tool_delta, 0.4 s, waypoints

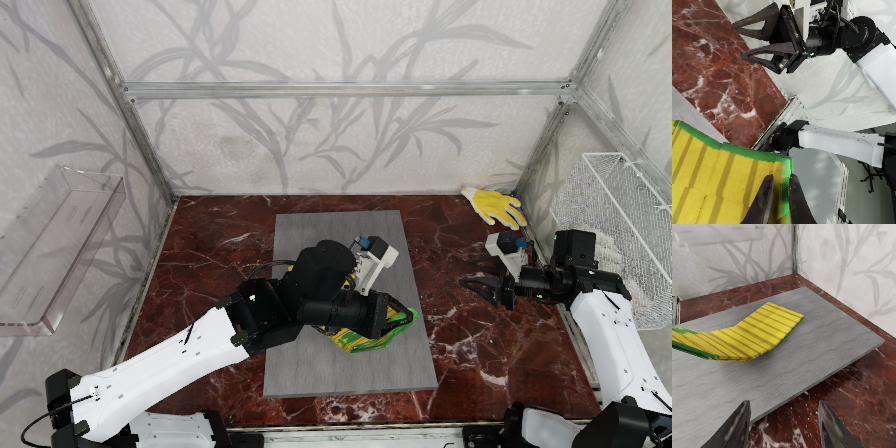R 271 634 416, -84 35 41, 45 2 89, 49. L 110 551 282, 88 45 13, 44 -69 -57, 12. Camera 897, 0 76 65, 100 0 0

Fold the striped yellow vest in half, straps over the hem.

R500500500500500500501 L524498483486488467488
